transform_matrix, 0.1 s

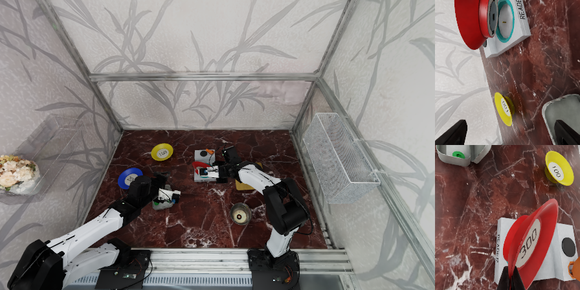R 349 -38 106, 25 68 -69, 91 7 40, 3. L 296 163 126, 76 -33 -56, -51 22 -83, 89. Camera -107 -85 905, 63 1 -78, 1 -100 -1
right matrix: -0.323 0.913 0.250 0.349 0.730 0.072 0.679 -0.038 0.602 0.402 -0.690 0.106; gripper: 0.003
left matrix: -0.395 -0.513 0.762 0.296 -0.918 0.218 -0.330 0.163 0.004 -0.830 -0.557 0.126; gripper: 0.089

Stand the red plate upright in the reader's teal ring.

right matrix: -0.422 0.817 0.394 0.365 0.789 0.117 0.603 -0.045 0.447 0.565 -0.694 0.107; gripper: 0.000
left matrix: -0.309 -0.633 0.709 0.294 -0.951 0.195 -0.240 0.196 0.013 -0.749 -0.663 0.121; gripper: 0.090
